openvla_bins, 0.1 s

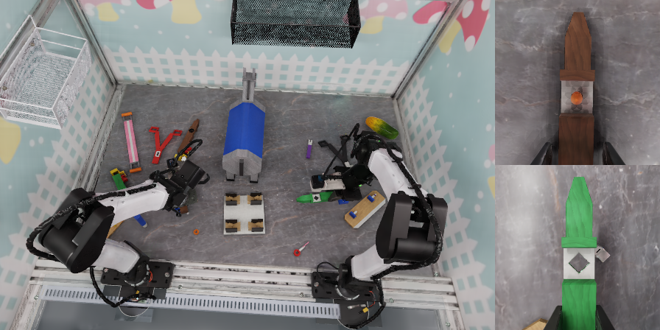R 255 92 935, -37 49 79, -11 -87 49, 24. L -217 101 1002, -14 10 99, 97 -21 15, 39. Camera 944, 1 -49 -87

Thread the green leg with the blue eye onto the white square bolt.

128 127 132 128 126 125 0 128 128 128 128 128 128 107
